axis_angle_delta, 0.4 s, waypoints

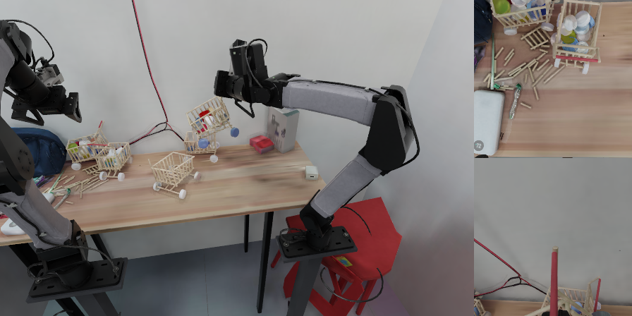R 339 -101 352, 95 25 -21, 18 -94 -28, 6. L 279 346 301, 46 -2 -89, -3 -100 1, 92. Camera -399 -19 610, 80 -13 -58, -16 -99 0

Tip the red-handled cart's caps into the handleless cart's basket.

right position: 0.4 1.1 1.2; rotation: -0.07 -0.75 0.66 0.6; gripper: 0.0
